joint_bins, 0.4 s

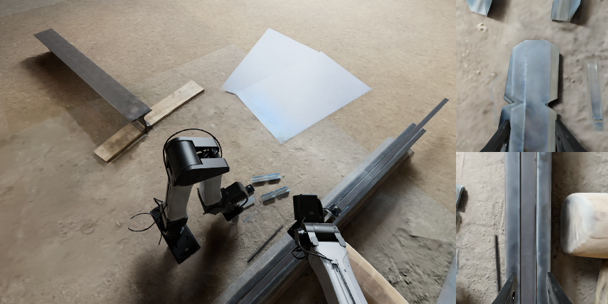R joints 53 120 94 -50 20 46, 324 17 171, 41 -2 -91, 6 -100 5, 33. L joints -12 107 13 29 -9 -4, 241 284 8, 44 6 -89, -9 -99 -11, 48. Camera 12 16 902, 34 46 -82, 81 -59 0

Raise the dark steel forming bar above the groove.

128 132 115 146 128 130 88 128 128 128 128 128 128 116
